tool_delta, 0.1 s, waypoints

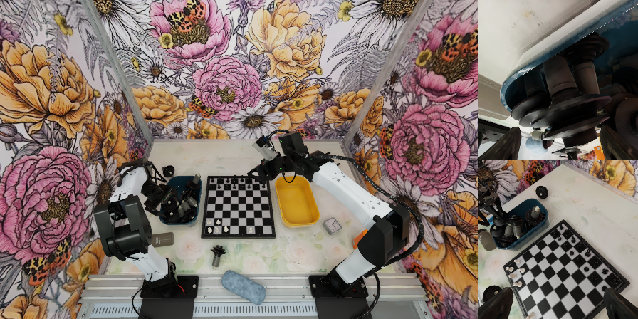R 73 627 481, -69 64 35, 59 20 78, 91. L -279 777 395, 31 95 -4, 50 -12 86, 76. Camera 887, 1 77 64, 100 -1 0

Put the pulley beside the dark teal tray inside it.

R500500500500499500501 L499497503502499499501
